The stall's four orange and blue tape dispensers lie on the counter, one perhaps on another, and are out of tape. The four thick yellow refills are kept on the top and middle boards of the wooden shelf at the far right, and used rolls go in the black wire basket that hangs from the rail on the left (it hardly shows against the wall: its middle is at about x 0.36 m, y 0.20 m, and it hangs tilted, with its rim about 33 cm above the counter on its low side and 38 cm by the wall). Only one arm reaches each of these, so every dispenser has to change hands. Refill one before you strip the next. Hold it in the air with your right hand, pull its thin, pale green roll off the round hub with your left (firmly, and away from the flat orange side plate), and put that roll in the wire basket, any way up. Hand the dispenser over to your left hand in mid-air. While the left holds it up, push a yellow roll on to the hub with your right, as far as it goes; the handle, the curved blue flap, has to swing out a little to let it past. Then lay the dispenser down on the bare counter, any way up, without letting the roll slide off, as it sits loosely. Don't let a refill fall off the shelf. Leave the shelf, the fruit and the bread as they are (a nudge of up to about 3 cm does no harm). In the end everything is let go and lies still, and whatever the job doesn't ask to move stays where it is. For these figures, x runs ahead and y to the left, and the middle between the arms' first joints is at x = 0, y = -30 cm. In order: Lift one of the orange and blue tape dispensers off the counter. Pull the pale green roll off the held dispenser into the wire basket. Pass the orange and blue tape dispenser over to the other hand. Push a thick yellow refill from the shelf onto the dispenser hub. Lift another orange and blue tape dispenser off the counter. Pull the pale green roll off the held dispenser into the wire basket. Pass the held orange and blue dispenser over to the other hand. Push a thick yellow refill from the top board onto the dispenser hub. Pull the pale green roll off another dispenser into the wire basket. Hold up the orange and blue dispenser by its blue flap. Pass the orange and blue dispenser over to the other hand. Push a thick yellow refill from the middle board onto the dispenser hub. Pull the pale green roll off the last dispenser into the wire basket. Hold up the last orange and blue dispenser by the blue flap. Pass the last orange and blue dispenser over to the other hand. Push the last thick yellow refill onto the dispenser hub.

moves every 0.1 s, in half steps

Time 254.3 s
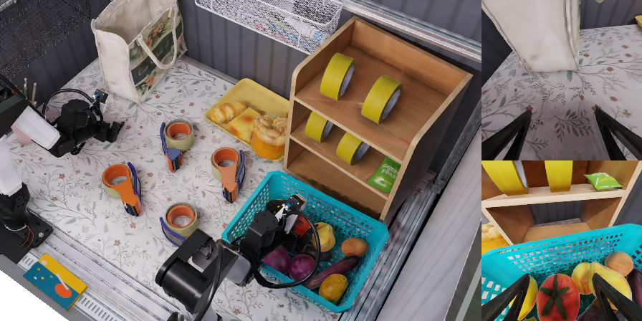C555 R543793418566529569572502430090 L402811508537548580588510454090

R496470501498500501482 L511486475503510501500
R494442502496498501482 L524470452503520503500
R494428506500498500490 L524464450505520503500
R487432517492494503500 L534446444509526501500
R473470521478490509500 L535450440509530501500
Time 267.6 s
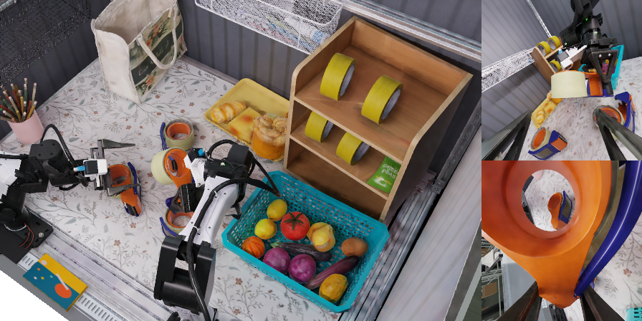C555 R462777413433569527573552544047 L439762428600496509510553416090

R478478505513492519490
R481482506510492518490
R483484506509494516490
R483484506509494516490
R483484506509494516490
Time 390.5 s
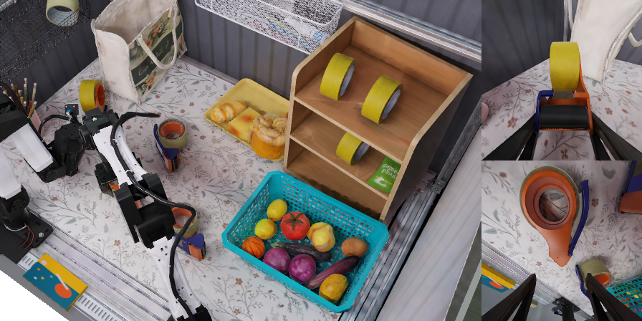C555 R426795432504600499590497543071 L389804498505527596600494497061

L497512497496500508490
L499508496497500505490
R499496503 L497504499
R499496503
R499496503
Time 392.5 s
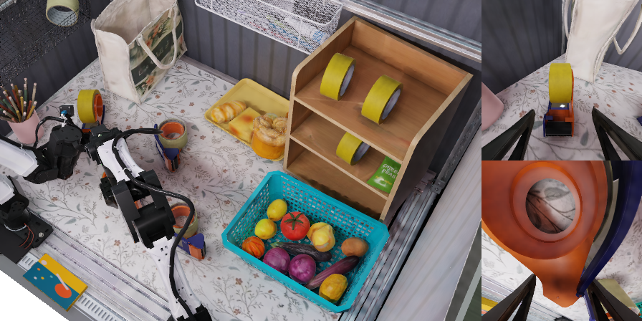C555 R426811433504600500590496543071 L389795490506525597600494496080

R508500497 L490508482490498509500
R508500497 L494508483492498509500
R508500497 L495502485492498507500
R506500498 L498498488495500504500
R504500499 L499498492
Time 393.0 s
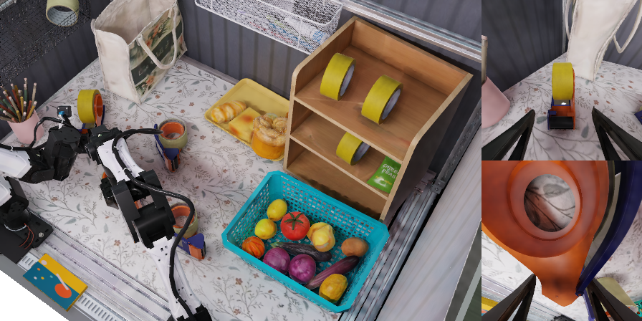C555 R427811432505600499590496544071 L388794488505526596600496496080

L499506496496500506500
L501510496494500506500
L501508497495500504500
L501506497
hold
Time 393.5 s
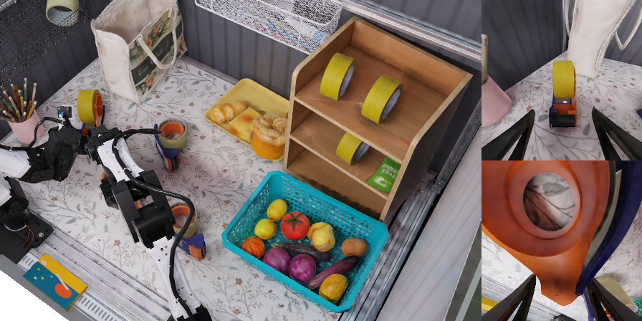C555 R427811432505600499590496544071 L388795487505528596600498496080

hold
hold
R501502502500500500460
R501500502500500500460
R498500501500500500460
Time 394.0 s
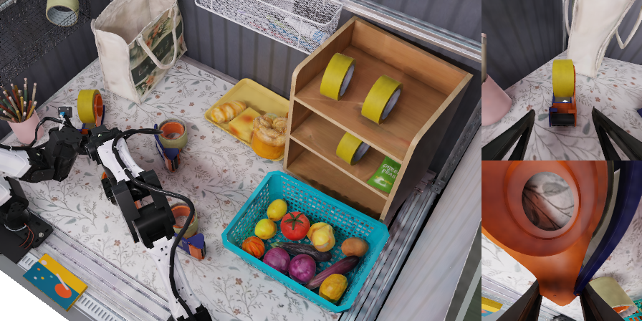C555 R427811432506600499590495544047 L388795487505529596600498496080

R498500501500500500460
R498500501501502502460
R499502503501502502460
R498502501
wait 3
R501478502 L501498502500500500511
R503456503 L501498502500500500511
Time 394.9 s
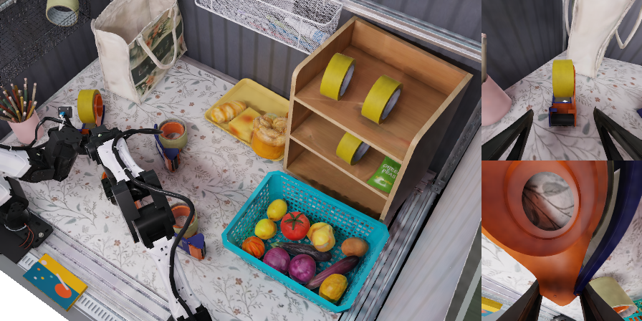C555 R427811432506600499590495544047 L388795487505529596600498496087

R519434506500496513490 L508490493503510503506
R533422510502488525490 L516482484507520508500
R549428509503482535490 L527474472509532514500
R552426510507478542490 L532478462509540522500
R543434509511472547490 L534486451508544531500
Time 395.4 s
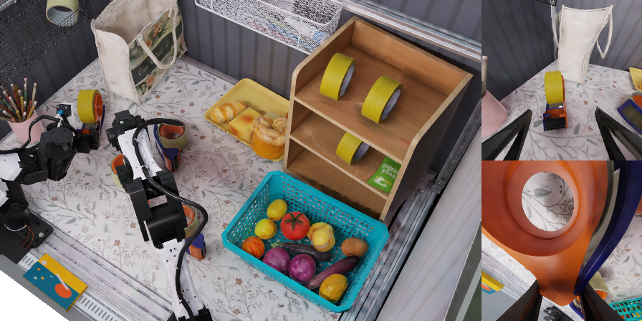C555 R436801435492600498588508547047 L392786484517521596599498483089

R529446511514468550490 L534492444508546537500
R522454510515466552490 L536498437508546544500
R518454509518468553490 L533504434511544545500
R512450504523468556490 L534506432511544547500
R508444499525470557490 L532504432515542546500
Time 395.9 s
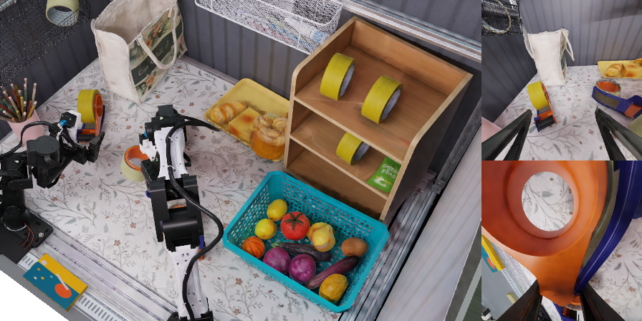C555 R445797435466594499577528557047 L400779471542515590589514456089

R502440493530470558490 L532498432518538542500
R498436488530472558490 L532490432521538539500
R493436479532474559490 L534480432525536536500
R489434474532478559490 L535472434525534532500
R481444481528482548490 L524480456519522525500
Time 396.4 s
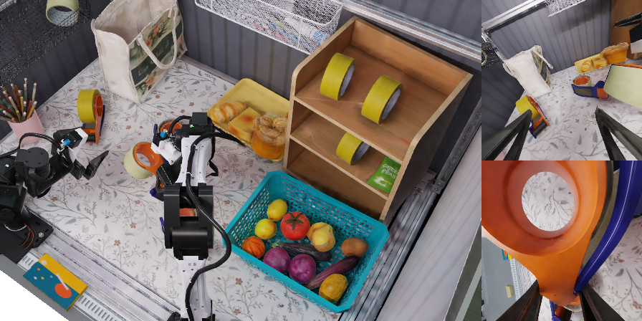C555 R449791432442581504562541567047 L407774456562513577570534438089

R479440480528484548490 L524480456520522521500
R479440473527486550490 L526478451523524520500
R481446475523488545490 L525480456520522515500
R484442471524492547490 L530474450521524512500
R484438470525494549490 L533466447523526511500
